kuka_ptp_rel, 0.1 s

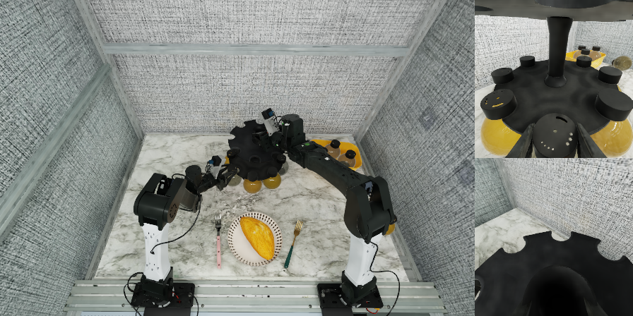R joints 24 113 94 -4 -15 -5, 519 -18 252, 70 61 -39, 65 -76 -1, 38. L joints -13 119 47 67 40 1, 443 90 117, 59 -80 -8, -80 -60 5, 41. Camera -126 66 888, 63 0 -77, 0 -100 0

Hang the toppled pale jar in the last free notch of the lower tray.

R: GRIP(31.6)
L: PTP_REL {A1 -0.27, A2 0.25, A3 0.50, A4 -0.20, A5 -0.27, A6 -0.03}
L: GRIP(35.6)
